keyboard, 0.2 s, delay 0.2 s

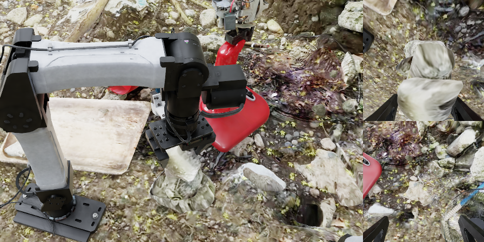R 419 486 440, 12 88 46, 96 1 -27, 95. L -4 613 389, -4 100 -7, 90 7 43, 71. Camera 779, 0 79 62, 100 0 0

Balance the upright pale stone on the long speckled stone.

L> a1 x6
